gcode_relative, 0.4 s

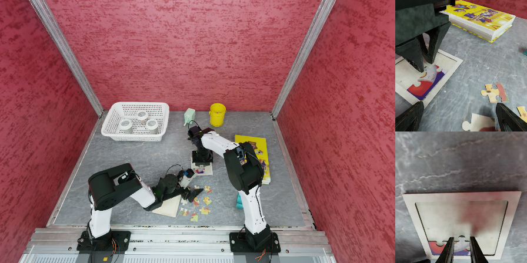R 343 -92 21, -1 2 -100, 4 -100 -2, 19. L 248 -63 19, 48 -77 -41, -83 -55 6, 93. Camera -118 -66 866, 63 0 -78, 1 -100 1

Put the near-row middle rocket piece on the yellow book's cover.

T1 G91 G1 X0.8 Y0.2 Z0.0 A0.0 B0.0 C0.0 S17.4
T2 G91 G1 X0.0 Y0.0 Z0.1 A0.0 B0.0 C0.0 S93.1
